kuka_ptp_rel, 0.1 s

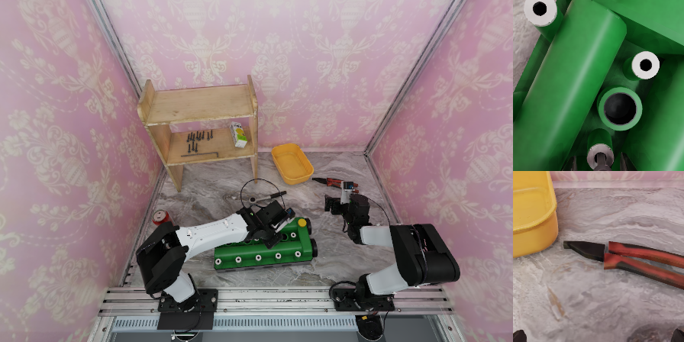R joints 3 87 22 39 1 2, 380 -289 89, 90 3 -44, 2 -100 -2, 95. L joints -57 91 61 -36 0 0, 200 -1 106, 23 -35 -91, -84 -54 0, 30. Camera -122 66 885, 63 0 -77, 0 -100 0

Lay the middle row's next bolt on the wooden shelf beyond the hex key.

L: PTP_REL {A1 -0.07, A2 0.26, A3 0.01, A4 -0.10, A5 0.08, A6 0.00}
L: GRIP(26.2)
